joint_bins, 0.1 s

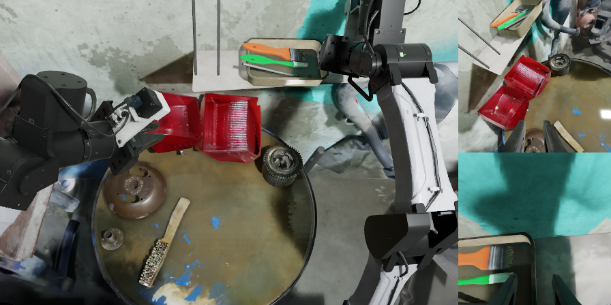R joints 4 114 132 -59 -3 11, 526 -263 325, 74 11 -67, -3 -98 -19, 38. L joints -27 78 92 -50 21 30, 313 85 348, 50 -65 -57, -86 -47 -22, 20. Camera -3 -22 855, 48 -4 -88, -1 -100 3

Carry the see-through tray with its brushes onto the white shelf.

127 124 125 127 128 127 106 128 128 128 128 128 128 56
